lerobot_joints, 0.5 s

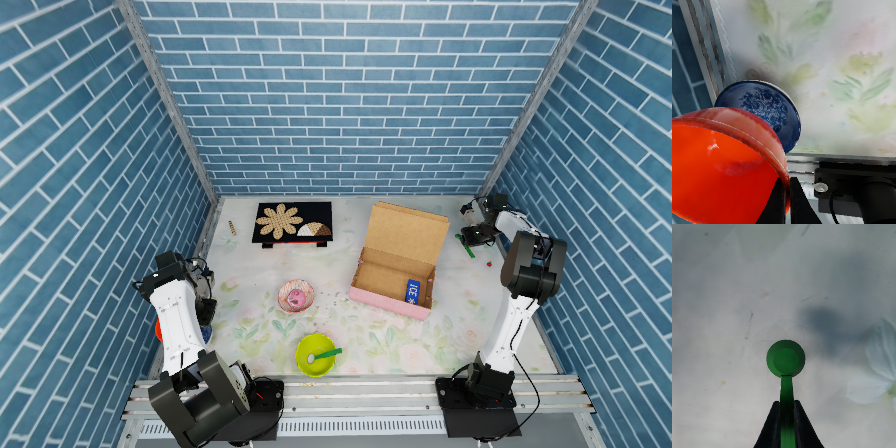R joints -17 125 97 -44 -11 -28, 477 -415 54, 34 10 -94, 22 -98 -2, 11. L joints 33 66 56 -74 -8 37, 147 426 148, 1 16 -99, -7 -98 -16, 5. Camera -135 77 889, 64 -2 -77, -1 -100 1
{"right_j1.pos": -16.7, "right_j2.pos": 124.6, "right_j3.pos": 96.6, "right_j4.pos": -43.9, "right_j5.pos": -11.4, "right_j6.pos": -27.6, "right_grip.pos": 12, "left_j1.pos": 33.3, "left_j2.pos": 66.3, "left_j3.pos": 56.1, "left_j4.pos": -74.2, "left_j5.pos": -7.5, "left_j6.pos": 36.9, "left_grip.pos": 5}

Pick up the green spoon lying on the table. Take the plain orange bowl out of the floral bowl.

{"right_j1.pos": -18.5, "right_j2.pos": 105.5, "right_j3.pos": 78.6, "right_j4.pos": -40.5, "right_j5.pos": -14.7, "right_j6.pos": -29.3, "right_grip.pos": 0, "left_j1.pos": 24.4, "left_j2.pos": 75.7, "left_j3.pos": 66.8, "left_j4.pos": -76.8, "left_j5.pos": -7.7, "left_j6.pos": 37.1, "left_grip.pos": 0}
